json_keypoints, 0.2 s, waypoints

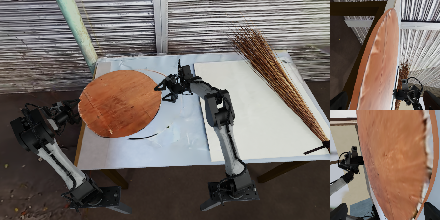R 508 7 51, 1 91 -41, -3 -41 -91, 94. L 455 453 30, 80 -55 -26, 22 -13 97, 94. Camera -123 -6 874, 54 -1 -84, -4 -100 -1
{"right": {"points": [506.9, -102.3, 100.7, 510.1, 30.4, 102.9, 506.3, -16.5, -0.6]}, "left": {"points": [359.4, 518.6, 61.0, 467.7, 445.6, 85.4, 442.5, 460.4, -24.8]}}

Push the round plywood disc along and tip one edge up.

{"right": {"points": [507.4, -99.8, 101.1, 510.4, 33.0, 103.0, 508.2, -14.4, -0.6]}}
